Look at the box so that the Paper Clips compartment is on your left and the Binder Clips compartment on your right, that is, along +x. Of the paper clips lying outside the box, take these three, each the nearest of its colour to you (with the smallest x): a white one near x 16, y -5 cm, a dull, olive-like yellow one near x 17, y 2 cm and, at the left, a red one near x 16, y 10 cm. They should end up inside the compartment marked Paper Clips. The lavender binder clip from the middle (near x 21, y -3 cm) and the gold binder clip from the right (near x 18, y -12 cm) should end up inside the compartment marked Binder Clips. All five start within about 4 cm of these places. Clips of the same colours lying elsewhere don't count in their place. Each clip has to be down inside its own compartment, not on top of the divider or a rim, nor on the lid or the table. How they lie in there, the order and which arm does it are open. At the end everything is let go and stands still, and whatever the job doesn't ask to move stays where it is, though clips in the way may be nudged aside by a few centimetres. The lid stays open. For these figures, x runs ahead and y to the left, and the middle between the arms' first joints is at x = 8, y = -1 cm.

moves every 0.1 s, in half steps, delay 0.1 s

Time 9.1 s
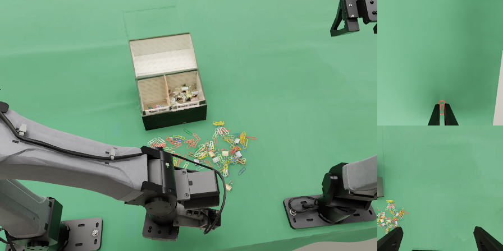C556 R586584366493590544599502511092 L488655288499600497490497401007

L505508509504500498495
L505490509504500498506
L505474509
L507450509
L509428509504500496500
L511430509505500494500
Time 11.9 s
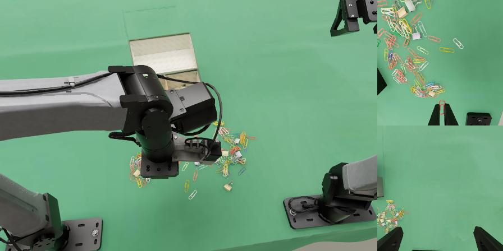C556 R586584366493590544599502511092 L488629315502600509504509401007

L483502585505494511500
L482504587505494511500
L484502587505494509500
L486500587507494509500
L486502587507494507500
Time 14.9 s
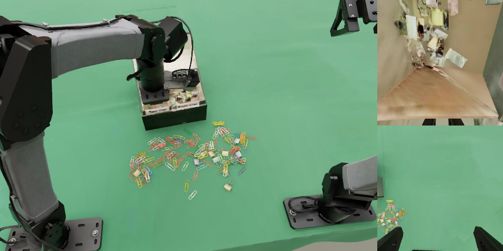C556 R586584366493590544599502511092 L479640367494597524520525405017

L500534504
L500522502
L504506502
L504498502
hold
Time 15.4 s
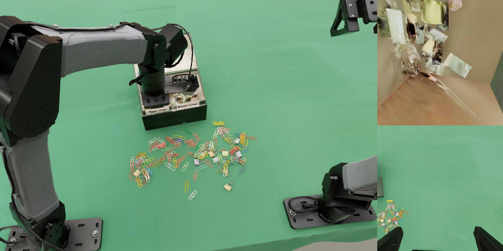C556 R586584366493590544599502511092 L478644368493597523521524405017

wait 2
L501466490
L502436482
L507404471500498500500
L510378461502494498500
L513386437499478494500
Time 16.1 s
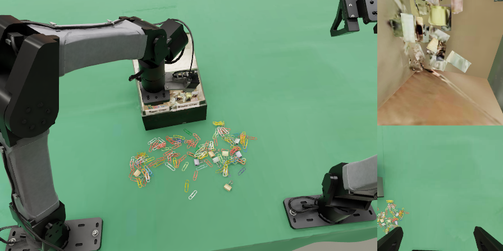C556 R586584366493590544599502511092 L479638367493597523521523405017

L517406417495464489500
L517438401491452487516
L517462397489446487516
L519474398490442485509
L518486393488440485500
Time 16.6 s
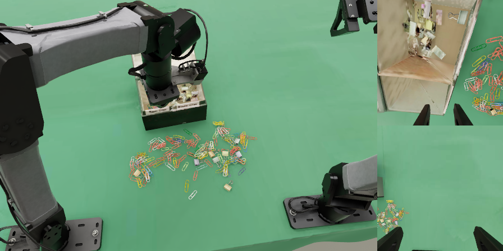C556 R586584366493590544599502511092 L485629355494598520542521412032

L520494396487438487500
L523496398487436487500
L525498400487436487500
L523498400489436487500
L523502402489434487500
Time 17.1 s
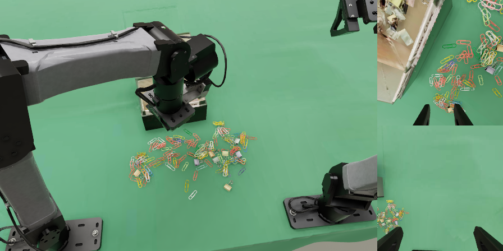C556 R586584366493590544599502511092 L491633338494599513569513429032

L525504406489434487500
L526510412489434487500
L527516418489434487500
L528520429491438487500
L527520441493444487500
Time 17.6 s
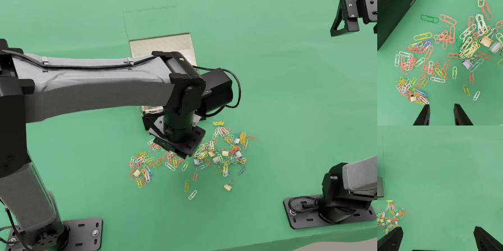C556 R586584366493590544599502511092 L495639323493600505590508456032

L526516451495450487500
L520508466497464490500
L517506472497470492500
L513508473495474493500
L511510473494476495500
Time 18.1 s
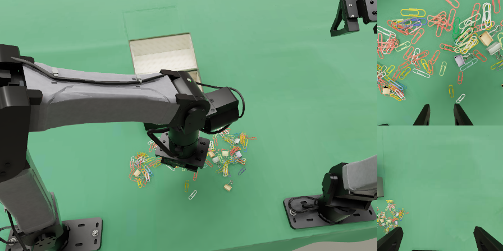C556 R586584366493590544599502511092 L498643318497600503597504476032

L509512471494480497500
L509512473494482497500
L507514473494484497500
L505516474494484499500
L503516474494486499500
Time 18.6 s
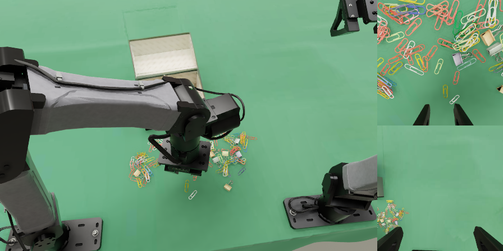C556 R586584366493590544599502511092 L500645315499600502599501485032

L502510478496488502500
L502506482496492502500
L502504484496494502500
L500502484
L500502484
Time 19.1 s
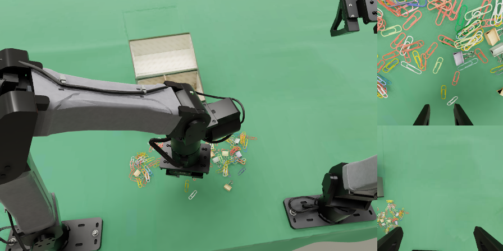C556 R586584366493590544599502511092 L500646314499600501599501489032

L500502484
L498502486
L497502492
L494502495
L494502497
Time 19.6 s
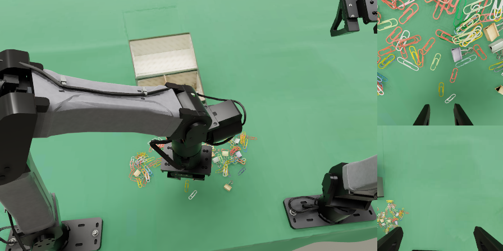C556 R586584366493590544599502511092 L501646313500600500600500491032

L494502497
L494500497
L494500497
L496500498
L496500498
L496500498
L496500500
L496500500
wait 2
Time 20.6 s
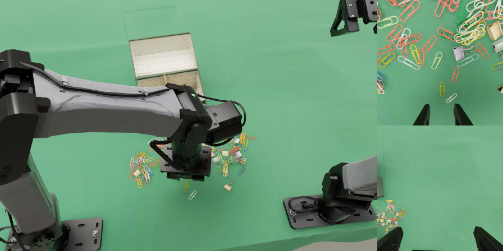C556 R586584366493590544599502511092 L500646312499600499600501491032

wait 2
L504516502500502498496
L508532503
L510540503
L517538508503502490500
L523528511506502487500
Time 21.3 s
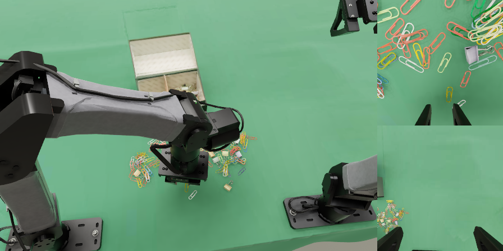C556 R586584366493590544599502511092 L498652311494600497599505491029

L525520511506502487500
L529514511506502487500
L527512511505502489500
L523514509505502491500
L519514508505502491500
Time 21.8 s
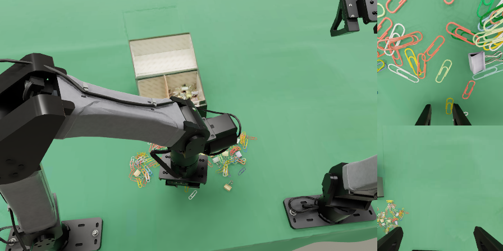C556 R586584366493590544599502511092 L498655312496600498599503491029

L519514508505502491500
L517516506503502490500
L513516506503502492500
L513516506503502492500
L513516506503502492495
L513514506503502492495
L511514505503502494492
L509514505503502494492
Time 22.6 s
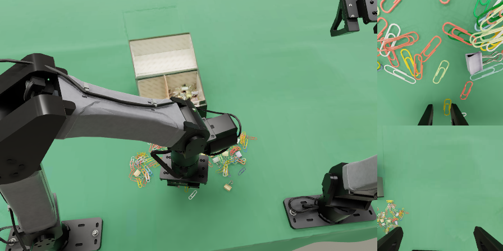C556 R586584366493590544599502511092 L499655312498600498600502491023

L509514505505502494492
L507514507505502494492
L505514507504500496493
L503514506504500498495
L499514508504500498495
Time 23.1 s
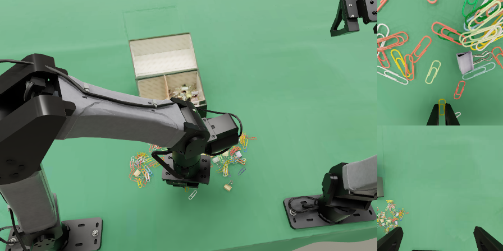C556 R586584366493590544599502511092 L501655311501600498599499490008

L499514508504500500495
L497514508504500500495
L497514508504500500495
L497514508504500500506
L497494508
L497474508
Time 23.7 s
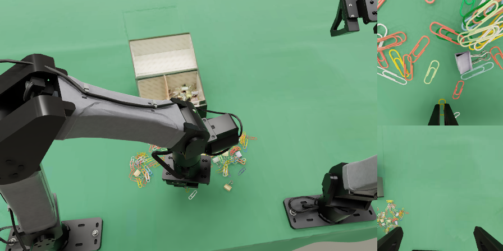C556 R586584366493590544599502511092 L501655311501600498599499490007

L497452508
L497428508
L503430510
L511438513507500493500
L509452511507500493500
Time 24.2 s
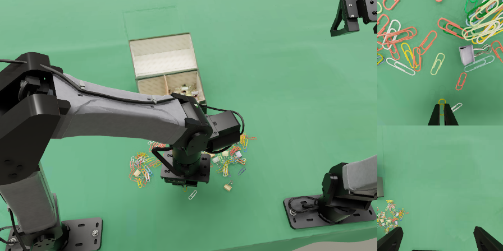C556 R586584366493590544599502511092 L500651311497600497599502490007

L509460511507500493500
L513460513507500491500
L514460516507500489500
L515464514507500491500
L509476511507500495500
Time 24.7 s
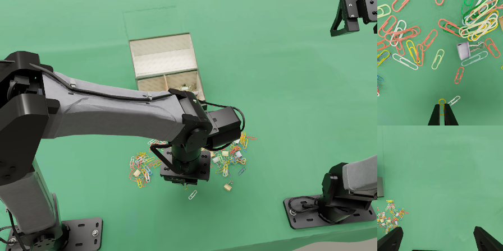C556 R586584366493590544599502511092 L501647311500600498600500490007

L501492506
L496502504
L496504502
hold
hold
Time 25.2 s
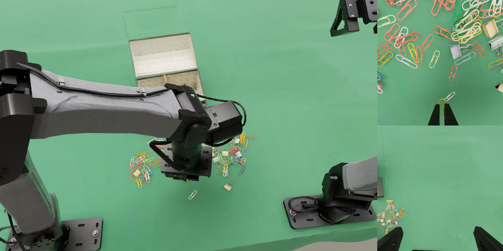C556 R586584366493590544599502511092 L501646312501600500600499490007

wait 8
L492480513502516500500
L487458529506532503500
L479438544510546503500
L477422558512554503500
L475424566512558503500
